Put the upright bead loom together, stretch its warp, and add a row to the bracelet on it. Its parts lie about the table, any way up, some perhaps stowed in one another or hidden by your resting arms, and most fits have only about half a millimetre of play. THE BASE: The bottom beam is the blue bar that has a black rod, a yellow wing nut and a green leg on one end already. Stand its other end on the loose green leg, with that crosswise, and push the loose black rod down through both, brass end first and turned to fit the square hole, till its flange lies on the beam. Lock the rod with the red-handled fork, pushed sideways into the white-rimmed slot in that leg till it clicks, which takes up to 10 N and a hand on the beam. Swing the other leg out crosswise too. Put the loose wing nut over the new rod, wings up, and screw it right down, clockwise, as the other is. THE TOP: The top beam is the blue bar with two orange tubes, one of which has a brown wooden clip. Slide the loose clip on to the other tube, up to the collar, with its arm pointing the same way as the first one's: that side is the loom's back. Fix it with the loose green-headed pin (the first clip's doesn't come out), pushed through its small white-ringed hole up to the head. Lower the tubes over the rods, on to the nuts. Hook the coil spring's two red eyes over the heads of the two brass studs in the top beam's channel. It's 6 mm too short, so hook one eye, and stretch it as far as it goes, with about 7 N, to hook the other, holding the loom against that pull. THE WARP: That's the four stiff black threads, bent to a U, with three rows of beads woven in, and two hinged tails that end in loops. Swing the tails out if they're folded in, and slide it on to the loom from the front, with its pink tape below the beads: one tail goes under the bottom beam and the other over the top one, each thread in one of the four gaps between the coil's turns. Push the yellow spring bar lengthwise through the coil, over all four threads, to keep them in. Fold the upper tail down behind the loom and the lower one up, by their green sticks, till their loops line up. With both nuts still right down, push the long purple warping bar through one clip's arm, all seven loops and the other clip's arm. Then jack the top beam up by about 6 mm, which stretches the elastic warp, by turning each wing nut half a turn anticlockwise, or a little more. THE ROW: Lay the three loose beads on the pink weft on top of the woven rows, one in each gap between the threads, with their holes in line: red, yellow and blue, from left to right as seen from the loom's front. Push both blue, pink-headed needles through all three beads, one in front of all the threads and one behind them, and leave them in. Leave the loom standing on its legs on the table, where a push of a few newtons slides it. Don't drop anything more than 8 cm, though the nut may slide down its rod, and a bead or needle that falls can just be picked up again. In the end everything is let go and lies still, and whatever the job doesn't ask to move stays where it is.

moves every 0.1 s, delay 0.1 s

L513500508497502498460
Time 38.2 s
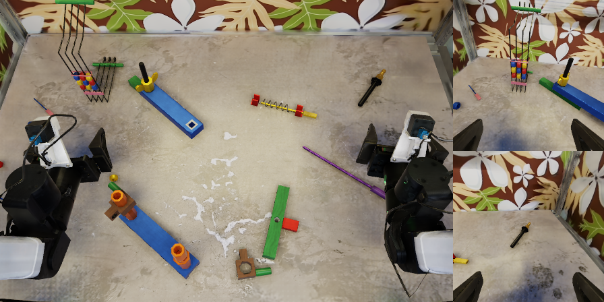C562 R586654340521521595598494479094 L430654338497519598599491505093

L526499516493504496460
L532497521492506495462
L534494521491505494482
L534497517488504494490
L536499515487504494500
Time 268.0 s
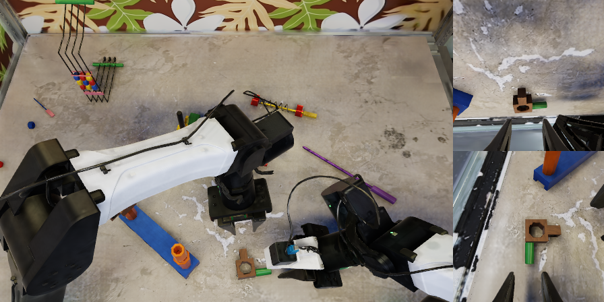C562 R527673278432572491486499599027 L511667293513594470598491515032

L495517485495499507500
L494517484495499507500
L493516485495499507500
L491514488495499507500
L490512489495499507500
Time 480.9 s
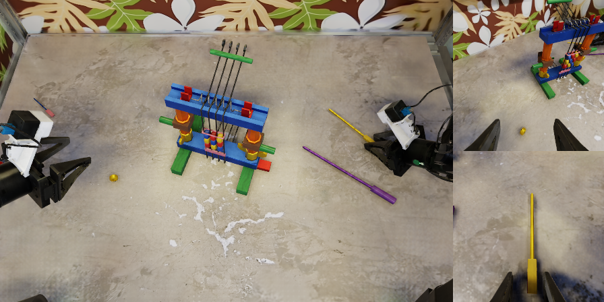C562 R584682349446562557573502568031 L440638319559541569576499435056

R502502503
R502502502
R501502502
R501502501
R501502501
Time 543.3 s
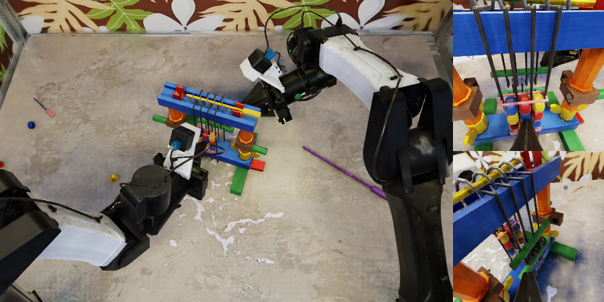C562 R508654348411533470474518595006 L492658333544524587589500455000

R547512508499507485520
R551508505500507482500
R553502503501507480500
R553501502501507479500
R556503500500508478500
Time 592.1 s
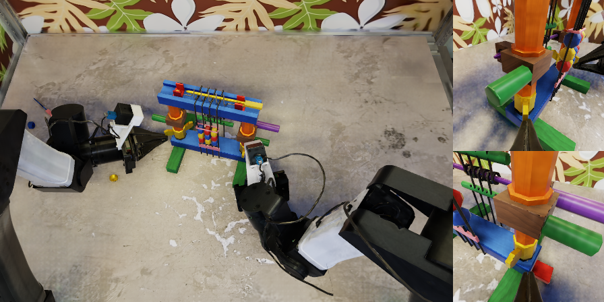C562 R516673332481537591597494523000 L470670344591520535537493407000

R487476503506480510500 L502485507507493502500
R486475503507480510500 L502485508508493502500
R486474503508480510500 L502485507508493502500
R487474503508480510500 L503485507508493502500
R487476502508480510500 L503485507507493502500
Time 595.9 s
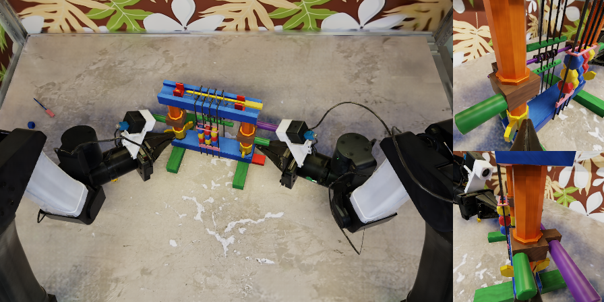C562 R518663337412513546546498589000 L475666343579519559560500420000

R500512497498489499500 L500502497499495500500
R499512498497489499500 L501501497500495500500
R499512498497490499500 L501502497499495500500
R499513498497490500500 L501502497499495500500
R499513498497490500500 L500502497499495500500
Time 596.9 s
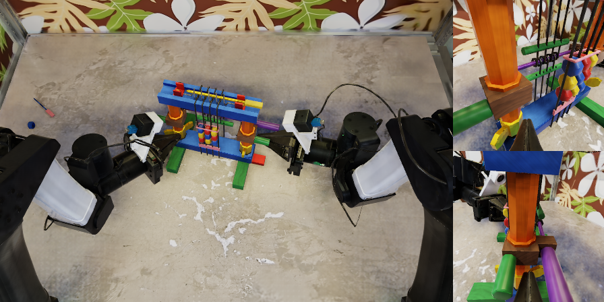C562 R518662340404508528527496596000 L478665343573519566567500426000

R500514498495499498500 L497503497
R501513499496500498500 L498504496
R501513499496500498500 L499504497
R501512499496500498500 L499502499
R500509499497500499500
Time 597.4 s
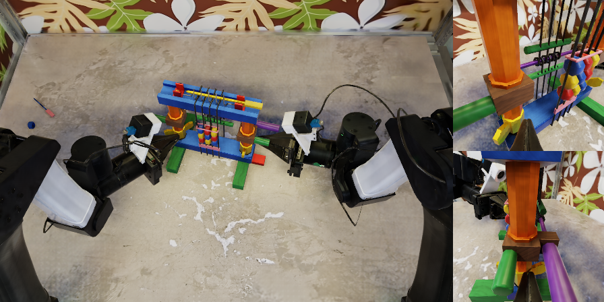C562 R518664339404510527526498596000 L477666342572518567568500427000

R500504499
hold
hold
hold
R504499497 L495501496
R508498494 L490501493
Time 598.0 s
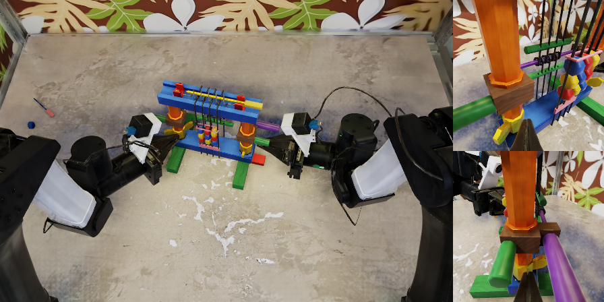C562 R518666339404512526527500596000 L477666342572519567568500427000

R513498492 L487499490
R515497490 L485494490
R516494490 L486489489
R515491490 L487488488503502500500
R508489487502505499500 L486492498504509500500
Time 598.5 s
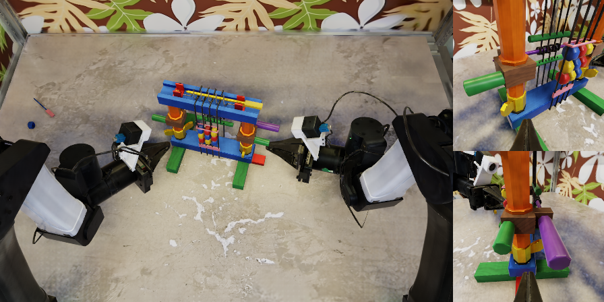C562 R524668338405513528528502596000 L472667338571521568570497428000

R500489484501511497500 L485496507504516500500
R495490485501517496500 L486501516504521499500
R492489490503521496500 L491507516502526499500
R494489496503525496500 L498514512498529498500
R496488499502527497500 L500515510496529498500
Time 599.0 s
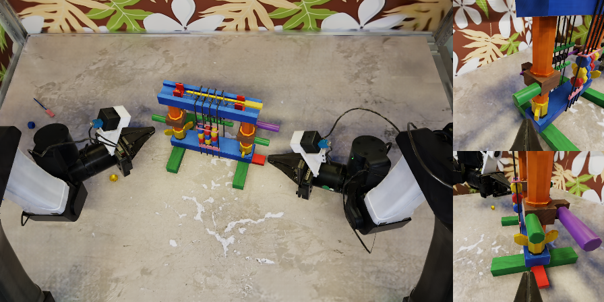C562 R524669330410519539541503591000 L464662346580514558559504419000

R497486502503529499500 L503513501495523498500
R498485503503530500500 L503513493494515498500
R499486504503531501500 L503514487494510498500
R500484506504532502500 L501513490494506499500
R501482507504533503500 L500511493495504499500
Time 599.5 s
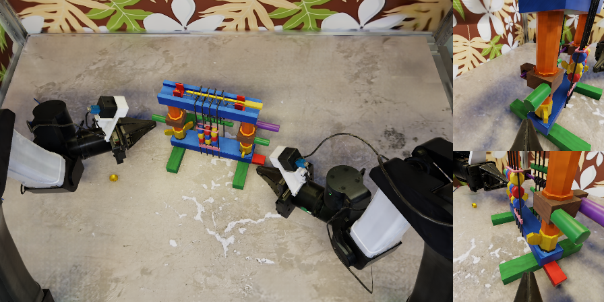C562 R518670326425526560563501578000 L465663349590513542542503409000

R502482507504533503500 L499510495496503499500
R503482507504533504500 L499508497497502499500
R504485508503534504500 L499505499
R504487510503534505500
R504489510503534505500 L500498502
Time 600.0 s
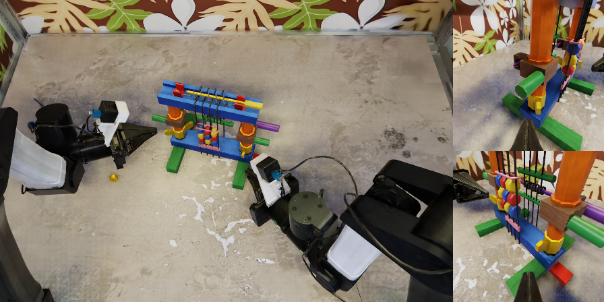C562 R512669324446526581583498556000 L465666347591514538539499408000

R505492509503534504500 L499498502
R505498507502534503500 L499499502
R506501506502533502500
R507502505502532502500
R511501503502525501500
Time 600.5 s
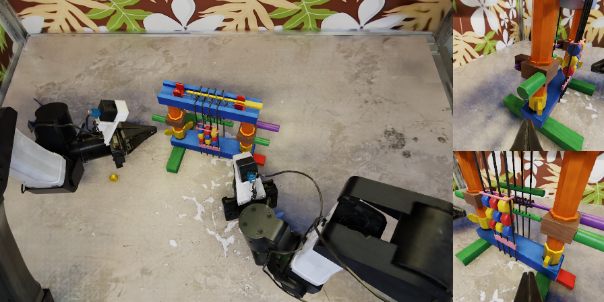C562 R507666327475521595597500526000 L465666347591513538539499408000

R510501502502523501500
R509501501502522501500
R504500501503520501500
R503500500504520501500
R505501500504520500500
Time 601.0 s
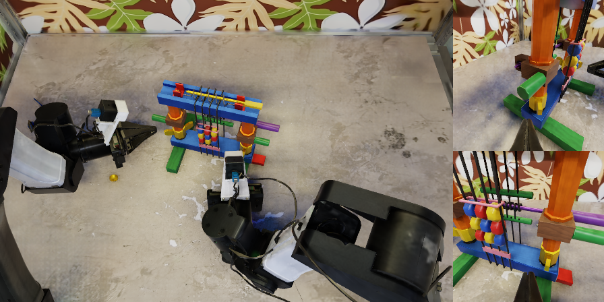C562 R505666329497518598600500503000 L465666347591513538539499408000

R504501500504520500500
R506499498504515500500
R508499496503511499500
R510500495502507499500
R507499496502505500500
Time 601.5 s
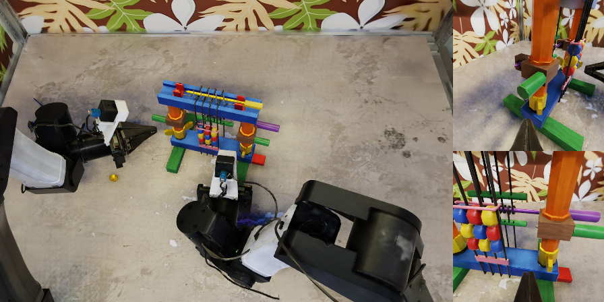C562 R505667330512516598599500488000 L465666347591513538539499408000

R504499496502504501500
R504498496502503501500
R503499497501503501500
R502499498
hold
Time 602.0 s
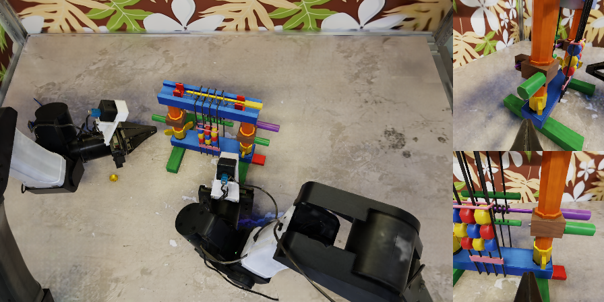C562 R506667329516514598599500484000 L465666347591513538539500408000

hold
R499498500
R498498500
R498498500
R499498500
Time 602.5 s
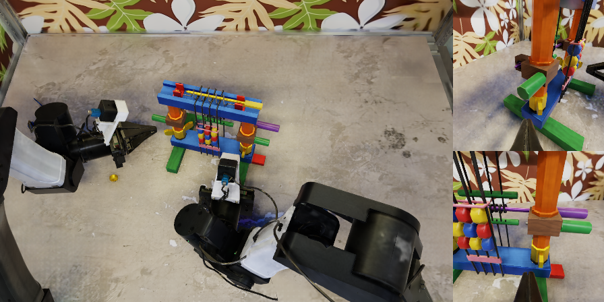C562 R507667329517514598599500483000 L465666347591513538539500408000

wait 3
R501499504 L504500501
R502499507 L507500501
R502500510 L510501502
R502500512 L511501503
R501501511 L509501503
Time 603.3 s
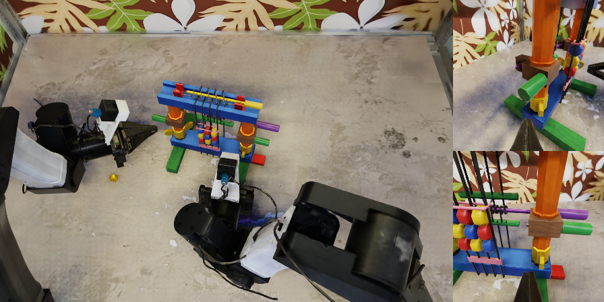C562 R507667330517514598598500483000 L465666347591513539539500408000

R500503511 L509501503
R499504511 L508501504
R499505509 L508501503
R500506510 L509501503
R500506511 L510501503
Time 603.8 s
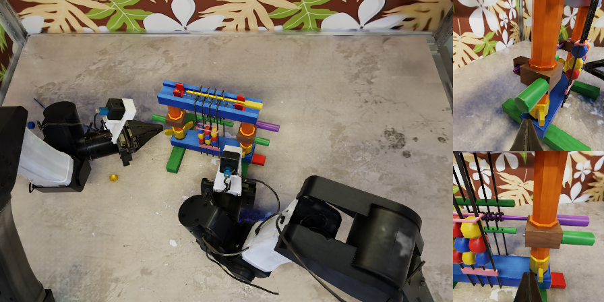C562 R508666333518514597598501482000 L468667349591513539539500408000

R499506510 L509501502
R499506508 L507501501
R498506505 L504500501
R498506504 L502500501
R498506504 L503500500
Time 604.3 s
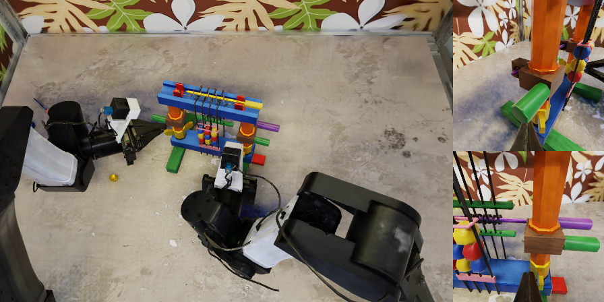C562 R508666334518514597598501482000 L470667349591513539539500408000

R498506504 L503500500
R499505504 L502500500
R499503503
hold
hold
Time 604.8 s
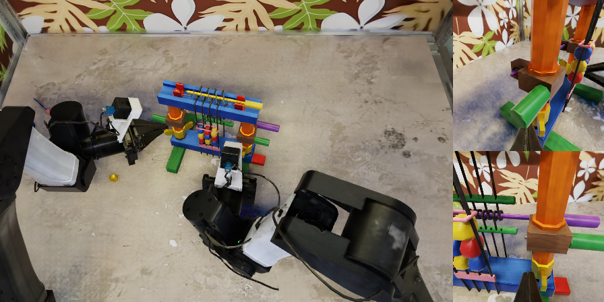C562 R508667335516514598599500484000 L470667349591513539539500408000

hold
hold
hold
R503500499501501499500 L500500499500501500500
R505501499 L501500498
R506500498501500499500 L501500497
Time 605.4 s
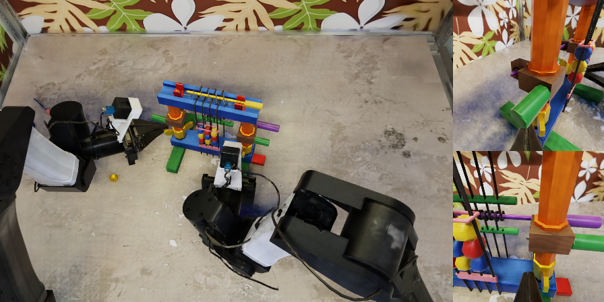C562 R507667335516514598599501484000 L470667349591513539539500408000

R508500497500498499500 L501500496
R510501496500496499500 L501500495
R509501496499494499500 L501500494
R507497497500493500500 L502500494500500500500
R506494497500493501500 L502500493
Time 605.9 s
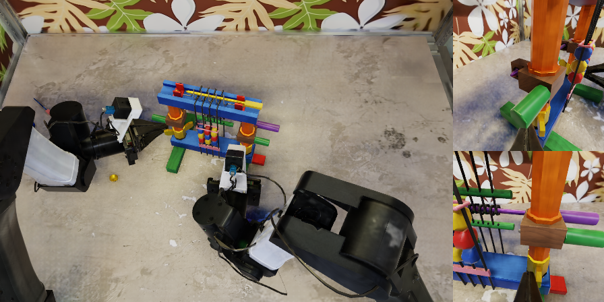C562 R509669334512514598599499488000 L470667349591513539539500408000

R506492498501493502500 L502500493499499501500
R506490499501493502500 L502500493
R507488500501493503500 L501499494
R507487500501493503500 L501497494
R507486500501493503500 L501496494500499500500
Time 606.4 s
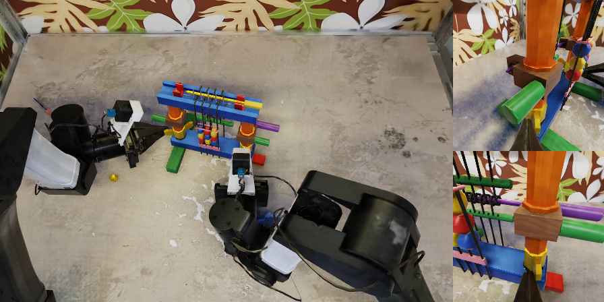C562 R511671334502516599600497498000 L471668348591514540540499408000

R506486500502493503500 L501495494
R505486500502493503500 L502494494501498501500
R505486500502493503500 L503493494
R505486501502493503500 L503492494
R506486501502493503500 L503491494
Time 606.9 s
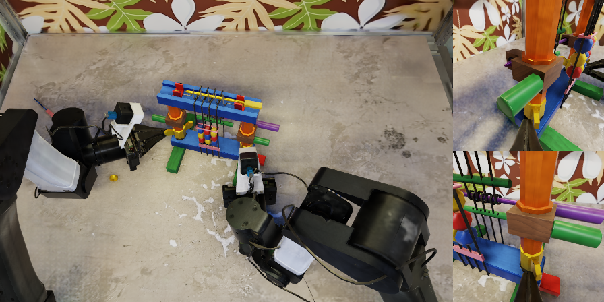C562 R512670334493517598600498508000 L470669347589516542543498410000

R506486501502493503500 L503491494
R507486501502494503500 L504490493502500500500
R507486502502494503500 L504490493
R507486502502494503500 L504490493
R506486502502496503500 L504490494
